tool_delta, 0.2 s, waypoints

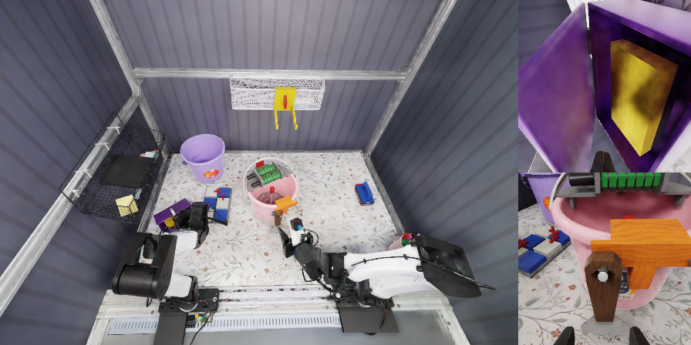R 100 722 342, -41 28 87, 90 0 43, 39. L -337 799 422, -74 44 51, 28 89 -37, 0. Camera 878, 1 76 64, 100 -1 0

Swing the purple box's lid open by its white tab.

R500500500500500500499 L504497502500502499500
